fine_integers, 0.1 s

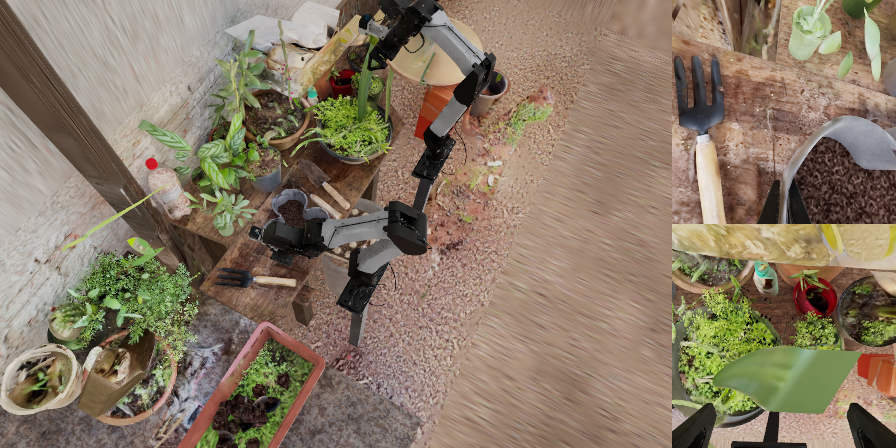R 273 -307 314, 47 3 -88, 2 -100 -2, 95. L 274 339 107, 62 -3 -78, 17 -97 18, 7. Camera -176 762 1361, 23 -41 -88, -87 -49 0
27316,-30690,31403,-30267,-304,-7561,9460,27375,33940,10667,28408,3416,9857,692

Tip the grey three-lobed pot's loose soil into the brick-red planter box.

27311,-30677,31409,-30263,-309,-7562,9460,29701,33811,6348,28146,4130,10182,0
